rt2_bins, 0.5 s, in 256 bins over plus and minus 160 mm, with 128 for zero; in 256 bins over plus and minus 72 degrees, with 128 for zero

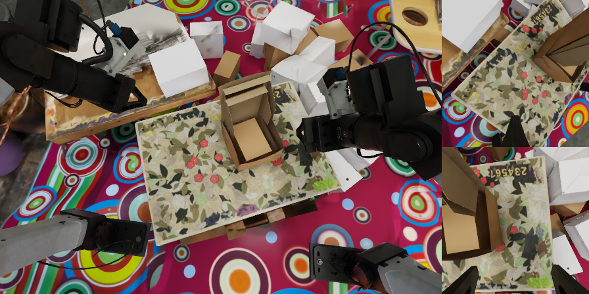R 276 -169 165, 41 21 -89, 32 -94 -7, 79. L 281 213 211, 27 -44 -85, -39 -86 32, 0. Camera 52 12 613, 34 5 -94, 11 -99 -2

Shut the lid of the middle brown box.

0 128 48 161 150 134 119 32 156 32 127 141 126 96 255
